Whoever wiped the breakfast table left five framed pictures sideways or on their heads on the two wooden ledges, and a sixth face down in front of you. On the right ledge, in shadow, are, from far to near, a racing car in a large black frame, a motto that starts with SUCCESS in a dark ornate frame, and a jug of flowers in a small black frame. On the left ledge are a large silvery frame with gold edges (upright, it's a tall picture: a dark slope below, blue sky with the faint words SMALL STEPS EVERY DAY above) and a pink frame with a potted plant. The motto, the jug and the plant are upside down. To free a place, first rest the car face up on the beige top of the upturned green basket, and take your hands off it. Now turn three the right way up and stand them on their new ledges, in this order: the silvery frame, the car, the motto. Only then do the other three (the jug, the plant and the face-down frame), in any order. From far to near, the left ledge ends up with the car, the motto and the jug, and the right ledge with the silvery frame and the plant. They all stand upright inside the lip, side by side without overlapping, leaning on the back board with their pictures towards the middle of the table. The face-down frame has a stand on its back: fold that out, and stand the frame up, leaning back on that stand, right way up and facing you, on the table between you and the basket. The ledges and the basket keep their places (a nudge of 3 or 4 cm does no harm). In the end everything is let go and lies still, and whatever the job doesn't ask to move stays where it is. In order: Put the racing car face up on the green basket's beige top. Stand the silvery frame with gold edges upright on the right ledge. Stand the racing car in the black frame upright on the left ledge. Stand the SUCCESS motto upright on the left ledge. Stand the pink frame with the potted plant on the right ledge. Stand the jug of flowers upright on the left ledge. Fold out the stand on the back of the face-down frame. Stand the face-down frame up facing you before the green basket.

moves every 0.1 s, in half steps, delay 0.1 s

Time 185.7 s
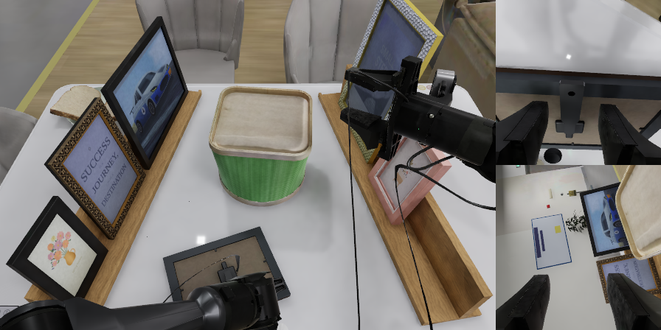C549 R535589364428514568500598479048 L491669318483591538407497464040

L506518500
L506518500
L506518500
L506516500
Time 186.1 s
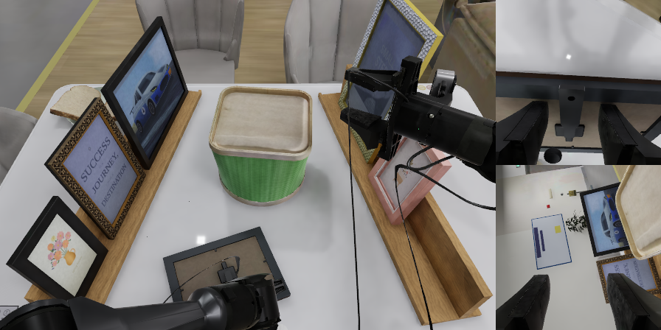C549 R535589364428514568500598479048 L491670318483591538407497464040

L506514500499500497460
L504514500499500497460
L503514499498500499475
L503514499498500499484
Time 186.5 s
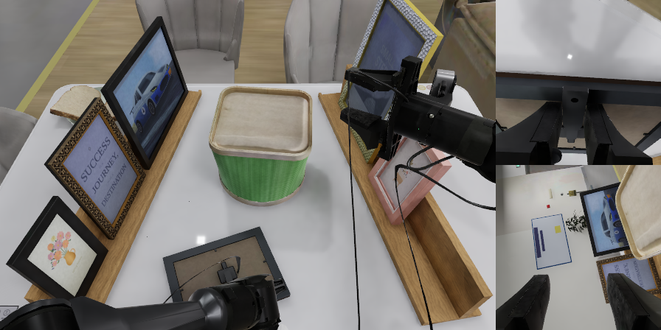C549 R535589364428514568500598479048 L492671318483591539407498465017

L503512499498500499484
L503512499498500499484
L500500500
L500500500
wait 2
L504500500495496496490
L505498498491490495490
L509492499484482492490
L511488500480474491490
L512482502475466487490
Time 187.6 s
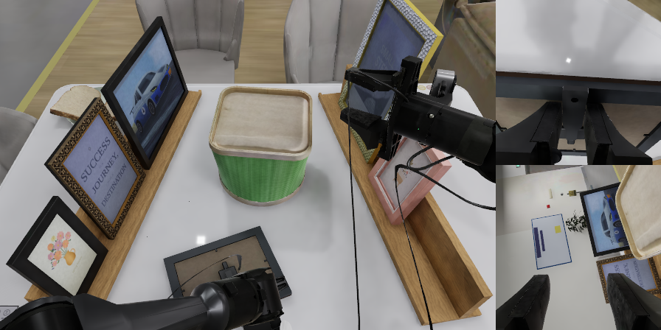C549 R535589364428514568500598479048 L493670319484592534408498461017

L511480504474462484490
L511478506473460481490
L510476508473460480490
L512476509476460478490
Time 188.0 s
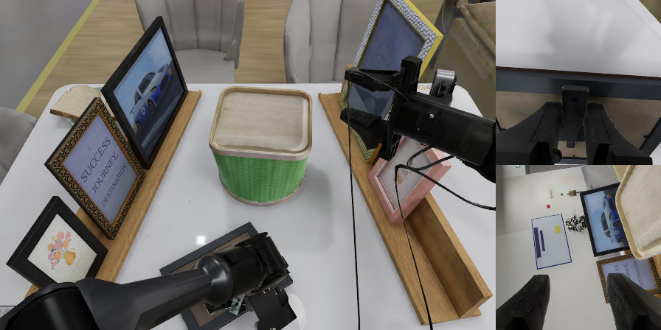C549 R535589364428514568500598479048 L494669321485597519417498445017

L512474509476460478490
L514476509479458477490
L514476509479456475490
L511476510482456474490
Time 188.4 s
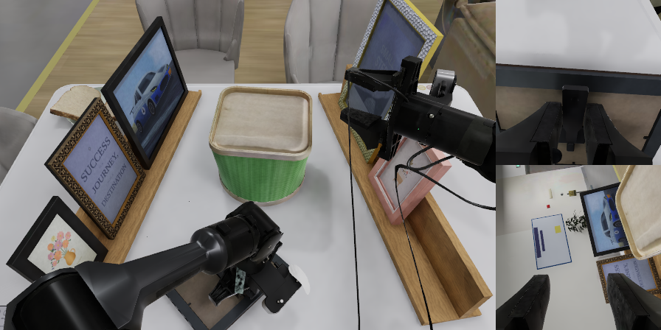C549 R535589364428514568500598479048 L495667324492599506430498429017

L513476511482454474490
L513478511483454472490
L516478510483454470490
L516478510486454469490
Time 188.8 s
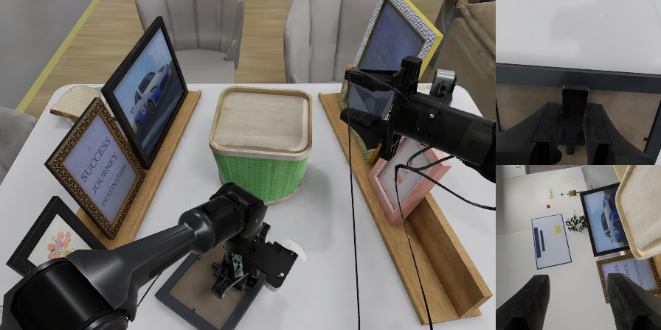C549 R535589364428514568500598479048 L495666327503600497449499414017

L515478512486454467490
L512478513489452466490
L510478512489452466490
L510476512492452465490
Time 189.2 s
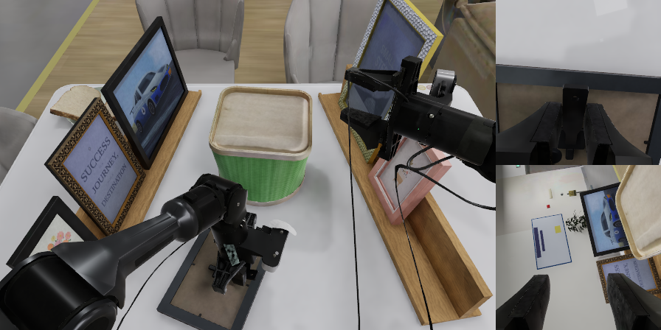C549 R535589364428514568500598479048 L494665329514599493466498406017

L510476514492452465490
L508476514494450464490
L507474515496450464490
L507474515499450463490
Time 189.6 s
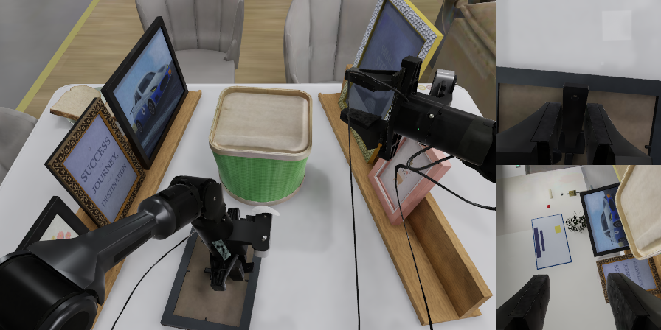C549 R535589364428514568500598479048 L492664330527596495487499401017

L506474517499450463490
L506474517501450462490
L504472518503448463490
L503472516507452464490
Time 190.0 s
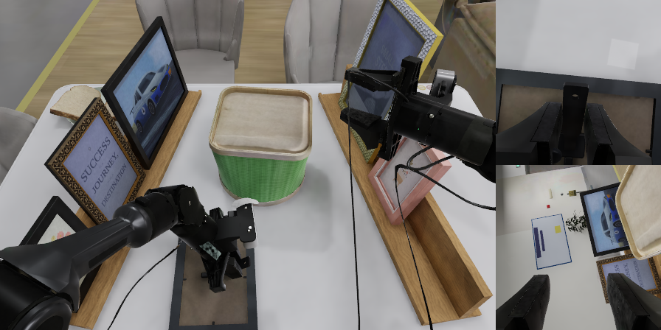C549 R535589364428514568500598479048 L490664331540591503509499400017

L501472515506454466490
L503472516506464472490
L503472516507466475490
L499472515507464475490
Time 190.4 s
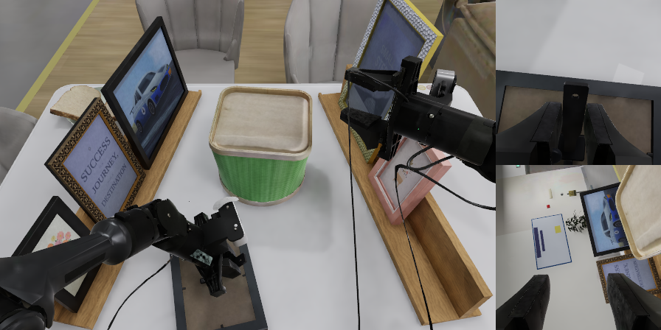C549 R535589364428514568500598479048 L489663331549586513527500404017

L499472515507466475490
L501474515508470477490
L503474516506476483490
L505476517505482487490
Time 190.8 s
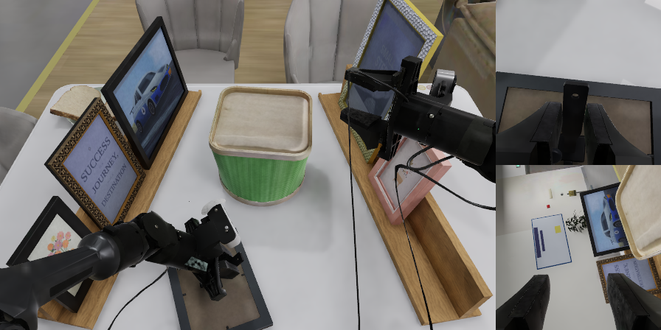C549 R535589364428514568500598479048 L488662330553582523539500408017

L505476517504488489490
L506476517503490491490
L507478515503490491490
L507476515503490491490
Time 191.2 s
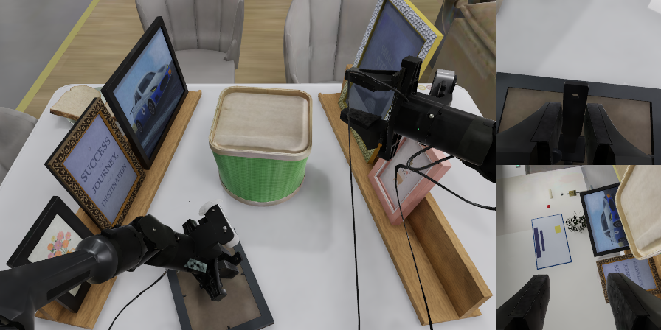C549 R535589364428514568500598479048 L487662330553581524540500409017

L506478513503492491490
L505480510503494492490
L504486508
L502492505
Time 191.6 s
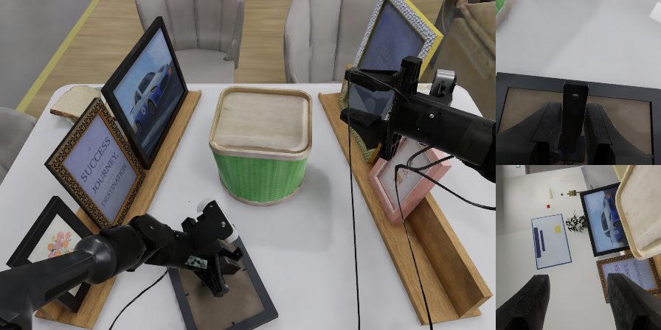C549 R535589364428514568500598479048 L488661331555579526545499410017

L501494503
L501496503
L501496503
hold
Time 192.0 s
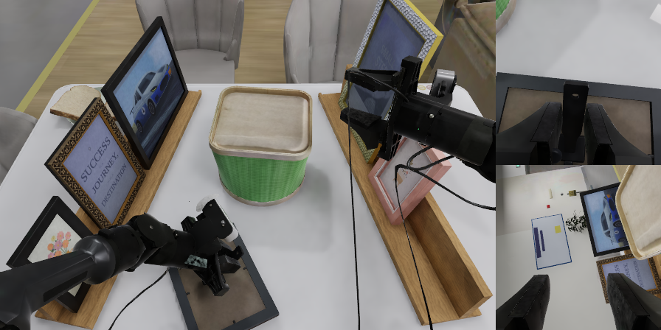C549 R535589364428514568500598479048 L488660332555579527545499411017

hold
L502496501503502492490
L500492500507502486490
L496492494509502480490
L493496491508502477490
L492498486505502481490
